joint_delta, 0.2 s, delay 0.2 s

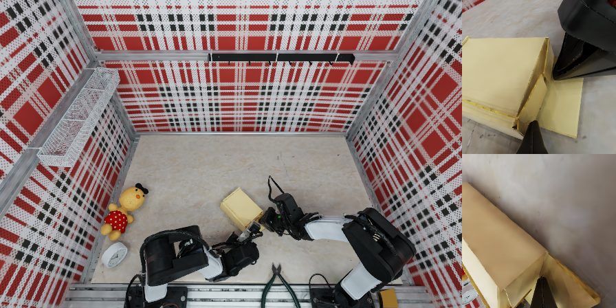R joints 35 97 34 9 -16 68, 267 -62 15, 32 56 -77, -36 -68 -64, 0. L joints -71 107 30 36 -41 -11, 221 2 20, 80 -32 -50, -50 -82 -28, 0. Camera -96 57 911, 62 1 -78, 1 -100 0

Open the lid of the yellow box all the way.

R497508489463517494500 L498477475504505499500
